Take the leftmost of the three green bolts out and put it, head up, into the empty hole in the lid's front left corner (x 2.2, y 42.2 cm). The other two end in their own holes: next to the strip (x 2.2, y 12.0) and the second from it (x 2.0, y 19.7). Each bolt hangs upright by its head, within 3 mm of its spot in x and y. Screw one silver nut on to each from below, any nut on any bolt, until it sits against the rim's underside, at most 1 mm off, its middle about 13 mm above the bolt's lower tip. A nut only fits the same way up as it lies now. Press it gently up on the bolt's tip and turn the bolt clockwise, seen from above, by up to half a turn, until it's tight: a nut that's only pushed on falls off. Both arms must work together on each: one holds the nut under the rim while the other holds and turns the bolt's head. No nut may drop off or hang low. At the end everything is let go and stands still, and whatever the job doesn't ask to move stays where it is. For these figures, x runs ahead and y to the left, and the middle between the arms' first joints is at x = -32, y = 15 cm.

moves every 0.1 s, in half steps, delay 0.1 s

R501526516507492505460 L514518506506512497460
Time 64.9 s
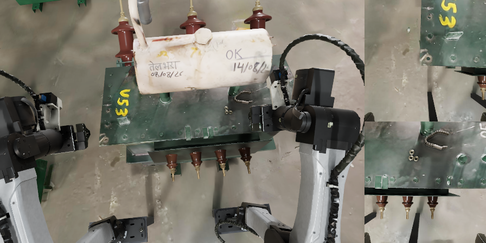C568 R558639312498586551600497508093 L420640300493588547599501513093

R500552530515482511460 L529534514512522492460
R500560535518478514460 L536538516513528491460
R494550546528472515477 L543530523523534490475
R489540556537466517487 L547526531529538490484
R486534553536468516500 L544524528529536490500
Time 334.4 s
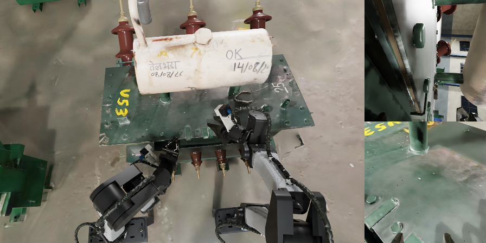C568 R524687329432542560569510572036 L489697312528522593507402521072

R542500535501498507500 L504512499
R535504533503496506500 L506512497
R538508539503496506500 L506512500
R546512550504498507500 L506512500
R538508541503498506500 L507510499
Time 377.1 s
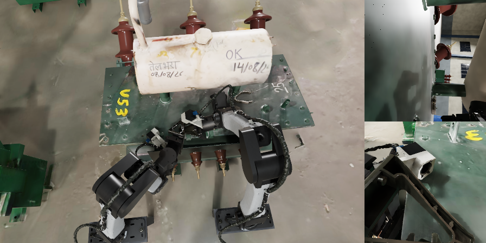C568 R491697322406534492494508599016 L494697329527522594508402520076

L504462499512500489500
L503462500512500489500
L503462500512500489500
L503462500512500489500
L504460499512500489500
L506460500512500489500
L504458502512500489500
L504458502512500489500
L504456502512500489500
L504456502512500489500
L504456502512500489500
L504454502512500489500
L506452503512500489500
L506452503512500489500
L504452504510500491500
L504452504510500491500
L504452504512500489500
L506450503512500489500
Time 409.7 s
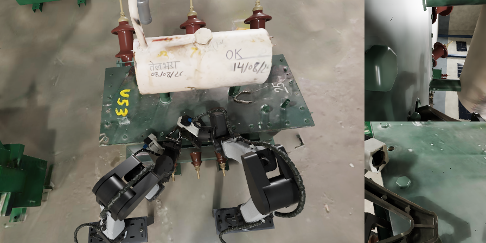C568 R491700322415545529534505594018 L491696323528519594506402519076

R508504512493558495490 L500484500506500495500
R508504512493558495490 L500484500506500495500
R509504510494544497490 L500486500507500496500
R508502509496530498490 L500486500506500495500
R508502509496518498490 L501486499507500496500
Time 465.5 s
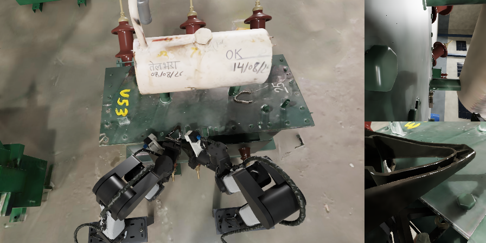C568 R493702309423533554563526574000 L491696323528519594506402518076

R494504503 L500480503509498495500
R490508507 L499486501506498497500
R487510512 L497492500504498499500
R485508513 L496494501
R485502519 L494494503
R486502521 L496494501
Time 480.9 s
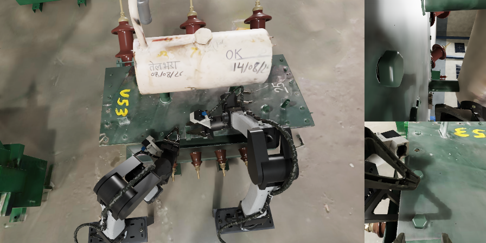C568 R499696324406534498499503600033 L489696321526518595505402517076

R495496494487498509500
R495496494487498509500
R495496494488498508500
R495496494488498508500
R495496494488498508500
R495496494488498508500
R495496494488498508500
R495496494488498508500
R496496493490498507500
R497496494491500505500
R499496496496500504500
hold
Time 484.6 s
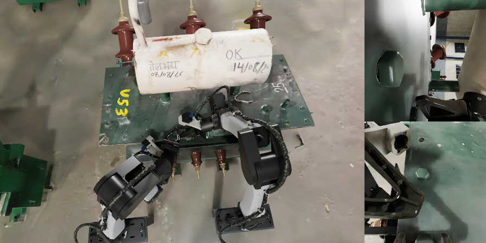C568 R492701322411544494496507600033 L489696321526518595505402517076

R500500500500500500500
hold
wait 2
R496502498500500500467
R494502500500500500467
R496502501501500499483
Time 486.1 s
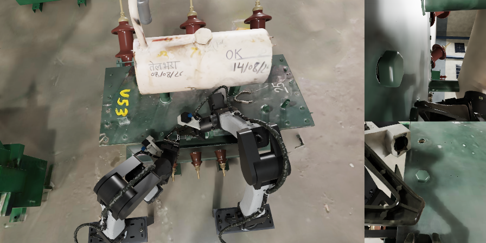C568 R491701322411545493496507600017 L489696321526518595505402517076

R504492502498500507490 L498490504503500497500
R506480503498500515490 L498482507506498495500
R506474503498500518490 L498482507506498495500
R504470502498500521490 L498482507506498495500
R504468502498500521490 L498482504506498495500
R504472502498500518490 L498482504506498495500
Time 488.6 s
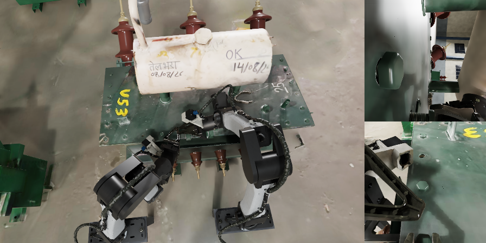C568 R492697323406534493496509599017 L489696322526518595505402517076

R500494500 L499482501507500496500
R499494499 L500482503507500496500
R499494499 L499482501507500496500
R499496499 L500482503507500496500
R500494500 L499482501507500496500
R500494500 L499482501507500496500
R500494500 L500482503507500496500
R500492500501500504490 L499482501507500496500
R500490500 L501482507507500496500
R499492499 L505482512507500496500
R499494499 L509482516507500496500
R499494499 L512484519507500496500
R500496500 L513484520507500496500
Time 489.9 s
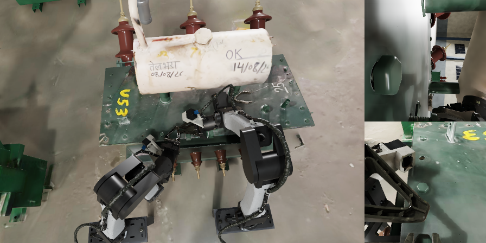C568 R492696323406533493496510599017 L490696323526518595505402517076

R500496500 L515484519507500496500
R500496500 L515484519507502496500
R500496500 L515484519506502497500
R500496500 L512484513506502497500
R500496500 L511484509506502497500
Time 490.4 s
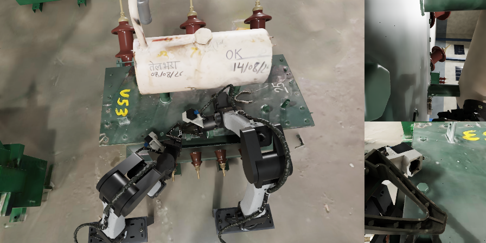C568 R492696323406533493496510599017 L491696326525518595505402517076

R499496499 L508484506506502497500
R499496499 L508484506506502497500
L508484506506502497500
L508484506506502497500
L508484506506502497500
L508484506506502497500
L508484506506502497500
L507484505506502497500
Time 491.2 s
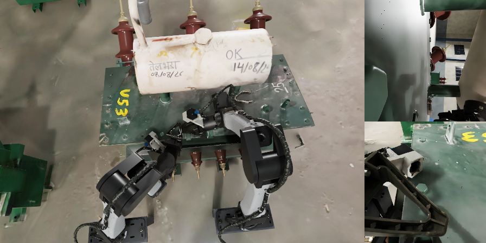C568 R492696323406532493496509599017 L492696326525518595505402517076

L506484503504502496500
L506484503504502496500
L506484503504502496500
L508484503504502496500
L511484503504502496500
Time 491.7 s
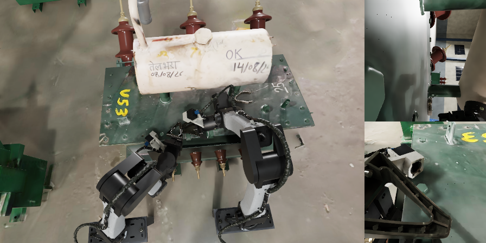C568 R492696323405532493496509600017 L492696327525518595505402517076

L513484505506502495500
L513484505506502495500
L511484503506502495500
L508484500504502496500
L510484499504502496500
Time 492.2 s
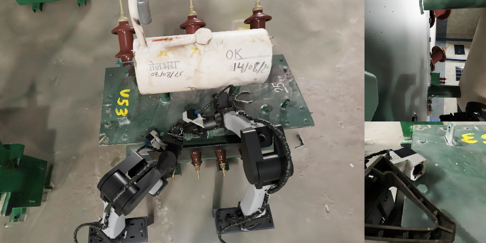C568 R492695323405532494496508600017 L493696327525518595505402517076

L508484500504502496500
L507484499504502496500
L504484499504502496500
L504484499504502496500
L504484499504502496500
L504484499504502496500
L504484499504502496500
L504484499504502496500
L504484499504502496500
L504484499504502496500
L503486497504502496500
R499514499499500493490 L503486497504502496500
R496528496498498486490 L501486499504500496500
R496534496498500486490 L501486499504500496500
R497532497499500490490 L501486499504500496500
R499530499499500493490 L503486497504502496500
R500534497498500491490 L503486497504502496500
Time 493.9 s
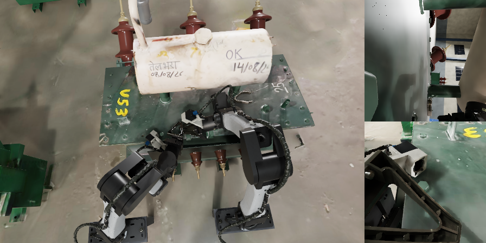C568 R492697322407535493496509600017 L493696327525518595505402517076

R501532501500500492490 L501486499504502496500
R504532507502502490490 L501486499504500496500
R500528506503500492490 L501486499504500496500
R497526506505498493490 L501484499504500496500
R494526497500498494490 L503486497504502496500
R492526488496496496490 L501486499504502496500
R495528486492498494490 L501484499504502496500
R497532481489498494490 L501486499504500496500
R501534486490500492490 L501486499504500496500
R505536490491500490490 L501486499504500496500
R509536498495502488490 L501486499504502496500
R508536503499502487490 L501486499504502496500
R510534505499502487490 L503484497504502496500
R507530507502502490490 L501486499504500496500
R504526510505502490490 L501486499504500496500
R501528504502500490490 L501486499504500496500
R501528499498500491490 L501486499504500496500
R500528497498500491490 L501486499504500496500
R500528497498500491490 L500486500504500496500
R501528499498500491490 L500486500504502496500
R501526499498500491490 L500486500504502496500
R501526499498500491490 L501486499504502496500
R501526499498500491490 L501486499504500496500
R501526499498500491490 L501486499504500496500
R501526499498500491490 L501486499504500496500
R501524499498500491490 L500486500504500496500
R501524499498500491490 L500486500504500496500
R501522499498500491490 L500486500504500496500
R501522499498500491490 L500486500504500496500
R501520499498500491490 L500486500504500496500
R501518499499500493490 L499486499504500496500
R501518499499500493490 L499486499504500496500
R501518499499500493490 L497486497504500496500
R501516499499500493490 L496486496504500496500
R501516499499500493490 L495486494504500496500
R501514499499500493490 L493484495504500496500
R501512499499500493490 L494484497504500496500
R501512499499500493490 L496484496504500496500
R501510499499500493490 L496486496506500497500
R501510499499500493490 L494486497506500497500
R500508500499500493490 L496484498506500497500
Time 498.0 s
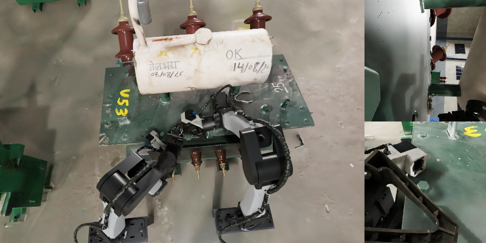C568 R492697322407536493496510599017 L493696327526518595505402517076

R501508501500500494490 L496484498504500496500
R501508501 L496484498507500496500
R503506500 L496486498506500497500
R501506501 L496484498507498496500
R501506501 L496484498507498496500
R503504503502500490490 L496484498507498496500
R504502507503502486490 L496484498507500496500
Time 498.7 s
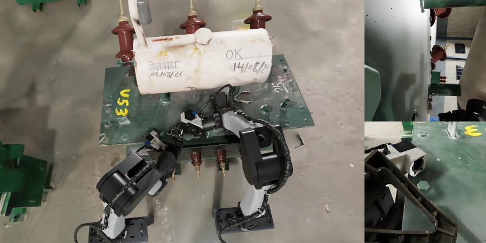C568 R492697322407536493496510599017 L493696327526518595505402517076

R511506509504504483490 L496484498507500496500
R516510512502506485490 L496484498507500496500
R515504519506504489490 L496484498507500496500
R511500527512504492490 L496484498507498496500
R506496524513502496490 L496484498507498496500
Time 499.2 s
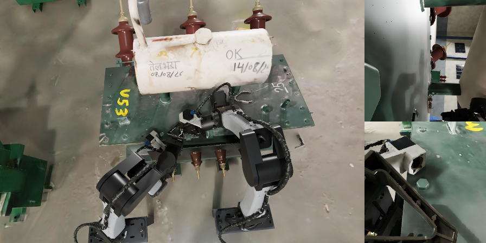C568 R492697323409541493497509600017 L493696326527518595505402517076

R499492517511500501490 L494484500507498496500
R496494504506498503490 L494484500507498496500
R493496493498498504490 L496484501507498496500
R496500487494498503490 L496484501507498496500
R499504482487498501490 L497484500506498497500
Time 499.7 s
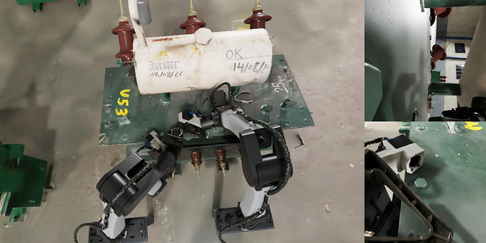C568 R491697323410542493496508600017 L493696326526518595505402517076

R504508483489500499490 L497484500506498497500
R509512486489502497490 L497484500506498497500
R512512495493504495490 L499484501506498497500
R514512501496504496490 L499486501506498497500
R517512506499504496490 L497486503506498497500
R517512509500506494490 L497484503507498496500
R510508505500504497490 L497484503507498496500
R503506500500500500490 L499484501507498496500
R504506502 L499484501507498496500
R507506502 L499484501507498496500
R506506503 L497484503506498495500
R507506502 L497484503507498496500
R507506502 L497484503506498495500
R507508502 L499484501506498495500
R506508503 L499484501507498496500
R507508502 L499484501506498497500
R507508502 L497484503507498496500
R506508503 L497484503506498495500
R507510502 L497484503506498495500
R507510502 L499484501507498496500
R507510502 L499484501507498496500
R507510502 L499484501506498495500
R507510502 L497484503506498495500
R507510502 L497484503506498495500
R504510502 L499484501507498496500
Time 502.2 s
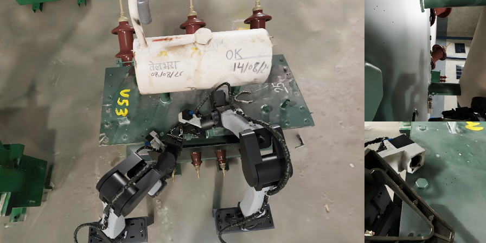C568 R491697323410542493496508600017 L493696326526518595505402517076

R503510500 L499484501506498495500
R503510500 L499484501506500495500
R503510500 L497484503506498495500
R503510500 L499484501506500495500
R503510500 L499484501506500495500
R503510500 L499484501506500495500
R503508500 L499484501506500495500
R503508500 L499484501506500495500
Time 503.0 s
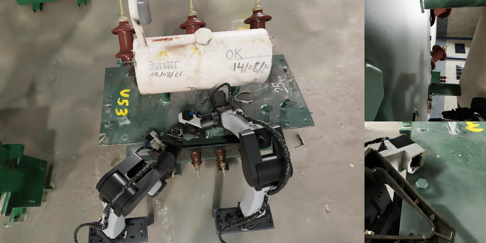C568 R491697323409541493496507600017 L492696326526518595505402517076

R503508500 L499484501506500495500
R503508500 L500484500506500495500
R504508502 L500484500506500495500
R504506502 L500484503507500496500
R504506502 L500484503507500496500
R504504502 L500484503506500495500
R504504502 L500484503506500495500
R504504502 L503468506512498492500
R504504502 L504454507516498488500
R504504502 L505454509516498488500
R504502502 L505454509516498488500
R504502502 L505454509516498488500
L507454510516498488500
L507454510516498488500
R503500500 L506454513516498488500
L506454513516498488500
R501498501 L508454512516498488500
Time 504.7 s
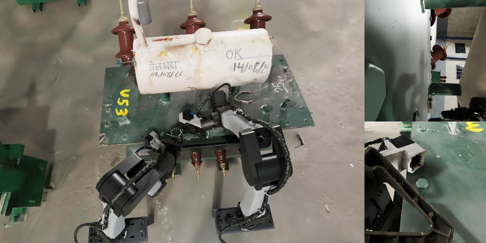C568 R491697323409541493496508600017 L492696326526518595505402518076

L506454513516498488500
L506454513516498488500
L506454513516498488500
L506454513516498488500
L506454513516498488500
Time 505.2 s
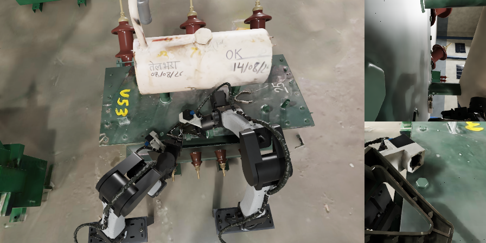C568 R492697323409541493496509600017 L492696326526518595505402518076

L506454513516498488500
R499496499 L505454512516498488500
R499496499 L505454509516498488500
R500494500 L504454507516498488500
R500494500 L504456507515498487500
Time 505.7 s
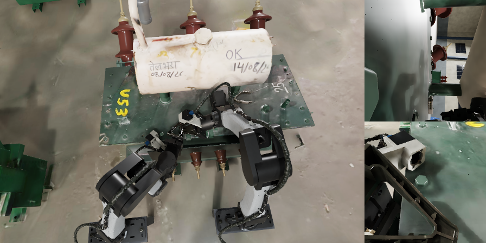C568 R492698323410543493496509600017 L493696327526519595506402518076

R500494500 L504456507516498488500
R500496500 L504456507516498488500
R500496500 L504456507516498488500
L504456507516498488500
R500496500 L504456507516498488500
R500496500 L504456507515498487500
R500498500 L504456507515498487500
L503456506515500487500
L503456506515500487500
R494500497 L503456506515500487500
R489502494501498504490 L503456506515500487500
R490502495 L503456506515500487500
R490500495 L503456506515500487500
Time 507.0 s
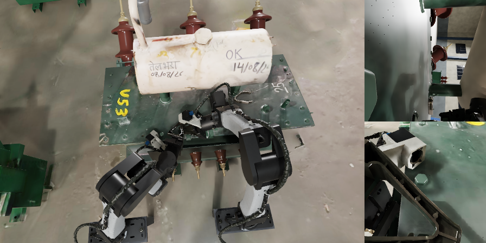C568 R492699323410543493496508600017 L493696327526519595506402518076

R490500495 L504456504515500487500
R490500495 L504456504516500485500
R490500495 L504456504516500485500
R490500495 L504456504516500485500
R492500494 L504456504516500485500
R493500495 L504456504516500485500
R492500494 L504456504516500485500
R492500494 L504456504516500485500
R492500494 L504456504516500485500
R492500494 L504456504516500485500
R492500494 L504456504516500485500
R492500494 L504456504516500485500
R492500494 L504456504516500485500
R492500494 L503456503516500485500
R492500494 L504456504516500485500
R493500495 L503456503516500485500
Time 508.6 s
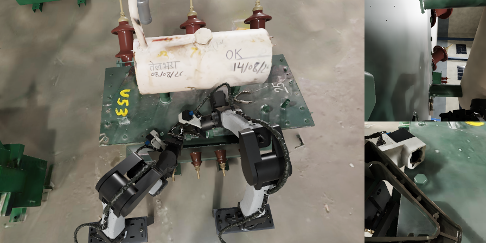C568 R492699323410543493496508600017 L493696327525519595506402518076

R493500495 L503454503516500485500
R493498495 L503456503516500485500
R493498495 L503456503516500485500
R493498495 L504456504516500485500
R493498495 L504456504516500485500
R494496497 L503454500516500485500
R494496497 L502456496516502485500
R493496495 L500456492516502485500
R493496495 L499456490516500485500
R494496497 L498456486516500485500
R493496495 L495458483518500487500
R493496495 L492458480518500487500
R494496497 L490458477518500487500
R494496497 L491458478518500487500
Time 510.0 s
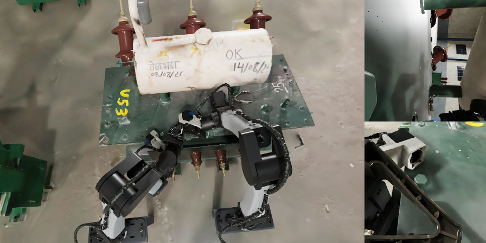C568 R492699323410543493496508600017 L493696327525519595506402518076

R494496497 L492458480518500487500
R496496498 L494458481518500487500
R496496498 L492458483518500487500
R496498498 L494460481516500485500
R494498500 L494460481516500485500
R496498498 L492460483518500487500
R496498498 L494460481518502487500
R494498500 L494460481518502487500
R494498500 L494462481518502487500
R494498500 L492462483518500487500
R496498498 L494462481518502487500
R494500500 L494462481518502487500
R494498500 L492462483518502487500
R494500500 L494464481518502487500
R494500500 L494464481518502487500
R496500498 L494464481518502487500
R496500498 L492464483518502487500
R494500500 L494464481518502487500
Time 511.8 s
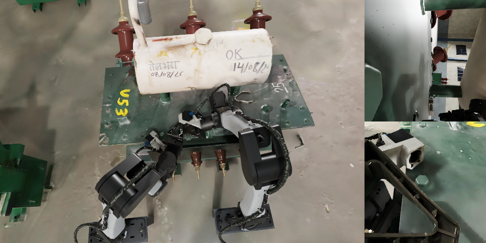C568 R491699322410542493496509600017 L492696326525519595506402518076

R497500503 L495464486518500487500
L496464487518500487500
R497502503 L496464487518500487500
R497502503 L496464487518500487500
R497502503 L496464487518502487500
L499464490516502485500
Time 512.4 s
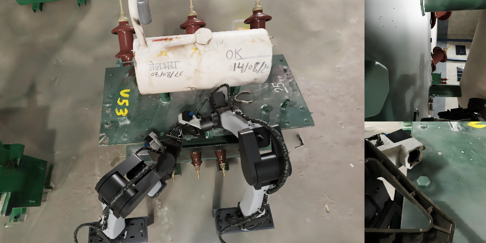C568 R491699322409542492496509599017 L491696325524519595506402518076

L500464494516502485500
L503464497515502487500
L503464497516502488500
L503464497516502488500
L503464494515502489500
L503462492515502489500
L503462492515502489500
L503462494516502488500
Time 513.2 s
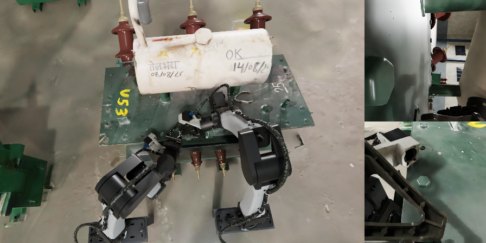C568 R491699322409541492496509599017 L491696324524518595506402518076

R499500501 L504462496516502488500
L504462496516502488500
L504462496516502488500
R499498501 L504462496515504489500
L504460496516504488500
L504460496515504487500
L506460497516504488500
L506458497516504488500
L506458497515504487500
L506458497516504488500
L506458497516504488500
R499496501 L506458497516504488500
R499496501 L506458495516504488500
R499496501 L505456493516504488500
R499494501 L506456495515502487500
R499494501 L507456496515502487500
R499492501 L507456499516502488500
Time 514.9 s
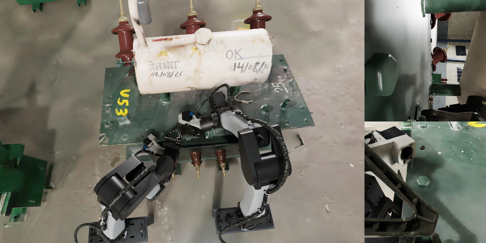C568 R491699322409542492496510599017 L490696323524519595506402518076

R499492501 L507456499516504488500
R499492501 L508456500515504487500
R499492501 L508456500515504487500
R499492501 L508456500515504487500
R499492501 L508456500515502487500
R499492501 L508456500515504487500
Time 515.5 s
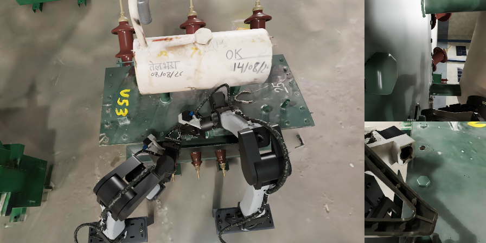C568 R491699322409542492496510599017 L490696323524519595506402518076

R499492501 L508456500515502487500
R499492501 L508456500516502485500
R499492501 L508458500516502485500
R501502499500504497490 L508456500516502485500
R503510494497508494490 L508456500516502485500
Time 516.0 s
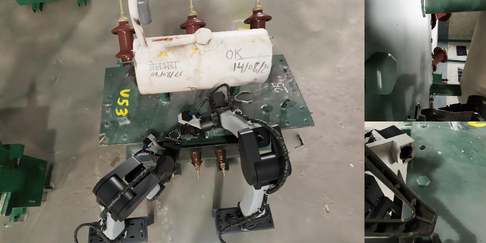C568 R491699322410542492496510599017 L490696323524519595506402518076

R506518492496512493490 L508456500516502485500
R506524489495512494490 L508456500516502485500
R508528488490512492490 L508456500518502487500
R508532488489512491490 L508454500516502485500
R509538483488512490490 L508454500516504485500
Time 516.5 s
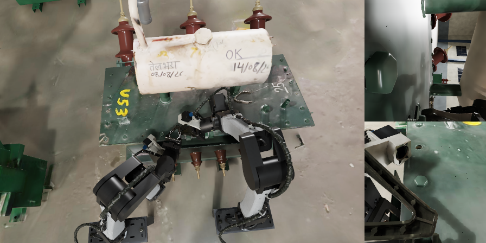C568 R491699322410543497501509600017 L490696323523519595506402518076

R509540483489512488490 L508454503516504485500
R509538483489498488490 L510454502516504485500
R509538483491484490490 L508454503516504485500
R509538483488484490490 L508454503516504485500
R512538481488488492490 L508454503516502485500
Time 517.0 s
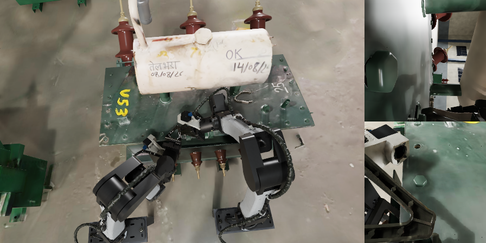C568 R491699322410544496501510600017 L490696323524519595506402518076

R511536479492494494490 L508454503516502485500
R511536482492496494490 L508454503516502485500
R511534485489498494490 L508454503516502485500
R511534485489500494490 L508454503516502485500
R511534485488500492490 L508454503516502485500
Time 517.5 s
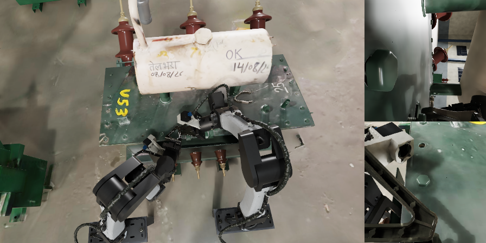C568 R491699322411545493497508600017 L490696323524519595507402518076

R511536485486500494490 L508454503516502485500
R511534485486500494490 L507454505516502485500
R511536485486502494490 L508454503516502485500
R511536485486502494490 L507454505516502485500
R511536485486502494490 L507454505516502485500
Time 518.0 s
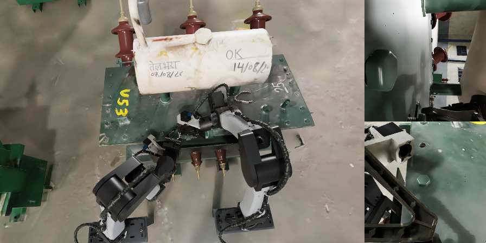C568 R491699322411545493496508600017 L490696323524519595507402518076

R511536485486502494490 L506454503516502485500
R511536485486502494490 L506454503518502487500
R511536485486502494490 L506454503518502487500
R511536485486502494490 L506454503516502485500
R511536485486502494490 L506454503516502485500
R511536485486502494490 L504454502518502487500
R511536485486502494490 L504454502518502487500
R511536485486502494490 L506454503516502485500
R511536485486502494490 L504454502516502485500
R511536485486502494490 L506454503518502487500
R511536485486502494490 L504454502518502487500
R511536485486502494490 L506454503516502485500
R511536485486502494490 L506454503516502485500
R511534485488502492490 L504454502518502487500
R511534485488502492490 L504454502516502485500
R511534485488502492490 L503454500516502485500
R511534485488502492490 L503454500518502487500
R511532485488502492490 L503454503518500487500
R511532485488502492490 L503454503518500487500
R511532485488502492490 L504454504516500485500
R511532485489502494490 L506454503516502485500
R511532485489502494490 L506454503516502485500
R511532485488502492490 L506454503516502485500
R511532485488502492490 L506454503518502487500
R511532485489502494490 L504454504518500487500
R511532485489502494490 L504454504518500487500
R511532485489502494490 L504454504518500487500
R511532485489502494490 L504454504516500485500
R511538482488512492490 L506454503516502485500
R511544482488522492490 L506454503516502485500
R512540484488524492490 L506452503519502485500
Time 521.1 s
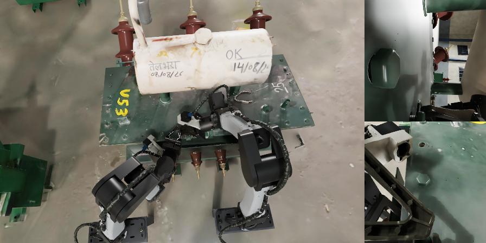C568 R491700322410544495498508600017 L490696322524521595507402519076

R511532485486508491490 L505446506521500484500
R512528484485490489490 L507446507521500484500
R512528484485488489490 L507446507521500484500
R511526482486490491490 L507444507522500483500
R512524481489496491490 L507444507522500483500
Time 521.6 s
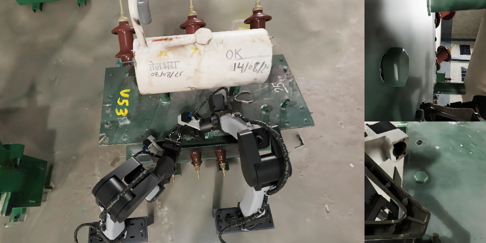C568 R491701322410544495499509600017 L490697322524522595508402520076

R512522484490498492490 L505444509522500483500
R512522484489500491490 L505444509522500483500
R512522484488500492490 L505444509522500483500
R512522484488500492490 L505444509522500483500
R512522484486500491490 L505442509522500483500
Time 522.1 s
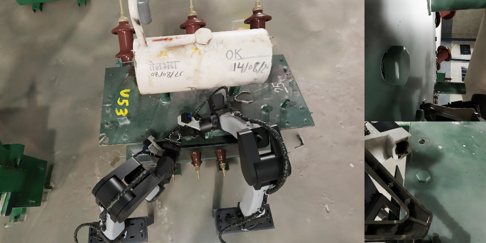C568 R491701322410544494497508600017 L490697322524522594508402520076

R512522484486502491490 L505442509522500483500
R512522484486502491490 L505442509521500481500
R512522484486502491490 L505442509521500481500
R512522484486502491490 L505442509522500483500
R512520484488502492490 L506442513522500483500
R512520484486502491490 L509442516522500483500
R512520484488502492490 L509442519522500483500
R512520484488502492490 L509444522522500483500
R512520484486502491490 L509442522522500483500
R512520484488502492490 L509444522522498483500
R512518484488502492490 L510444520521500481500
R512518484488502492490 L510442520521500481500
R512518484488502492490 L509442522521498481500
R512518484488502492490 L510444520521498481500
R512518484488502492490 L509444522521498481500
R512516484488502492490 L509444522521498481500
R512516484488502492490 L510444523521500481500
R512516484486502494490 L510446523519500482500
R512514484488502492490 L512448525519500482500
R511514485488502492490 L513448523519500482500
R511514485488502492490 L513448523519500482500
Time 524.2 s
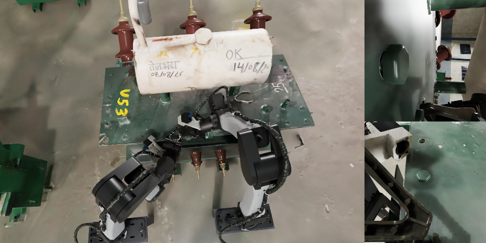C568 R491701322411544493496508600017 L491697322525522594509402520076

R509512483488502492490 L513448523519500482500
R509512483488502492490 L510448523519500482500
R509512483488502492490 L510448523519500482500
R509512483488502492490 L512448522519500482500
R509510483488502492490 L513448523519500482500
R509510483488502492490 L513448523519500482500
R509510483488502492490 L512448522519500482500
R509508483488502492490 L512456522518500484500
R509508483488500492490 L512462522515500487500
R509508483488500492490 L510468520513500488500
R509508483486502494490 L509474522512500489500
R508508482487502495490 L508476520512500489500
R508508482487502495490 L508482520509500492500
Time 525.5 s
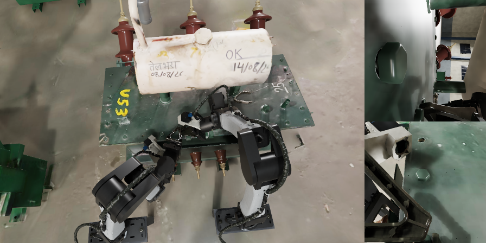C568 R491701322411545493497508600017 L491697322525522594508402520076

R508508482487502495490 L509488519507500493500
R508508482487500495490 L508488517507500493500
R508506482487500495490 L508488517507500493500
R508506482487502495490 L508488517507500493500
R506506483489502497490 L508488517507500493500
R506506483489502497490 L508488517507500493500
R506506483489500497490 L506486516507500493500
